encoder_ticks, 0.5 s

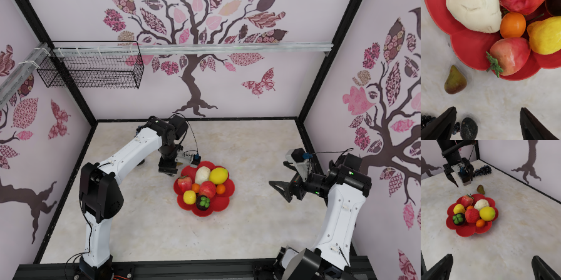R joints -35 64 65 -79 -63 -76, 236 -286 274, 58 68 -44, 75 -66 -2, 92. L joints -32 120 114 -78 0 67, 359 80 138, 8 -4 -100, -98 16 -9, 72. Camera -126 -54 888, 64 -1 -77, -2 -100 0
1648,2781,2790,1152,1326,1184,92,1679,3412,3340,1156,2049,2813,72

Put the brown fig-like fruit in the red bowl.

1648,2781,2790,1152,1326,1184,93,1777,3515,3393,1274,2055,2598,75
